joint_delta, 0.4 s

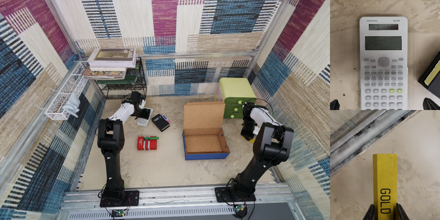R joints -18 105 79 -66 20 108, 288 -464 83, -17 -31 -94, -81 58 -4, 26. L joints -9 124 101 -42 3 7, 506 214 71, 38 -11 -92, -28 -96 0, 93. Camera -109 46 883, 63 0 -78, -3 -100 -3

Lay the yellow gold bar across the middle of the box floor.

R522435624309459343474
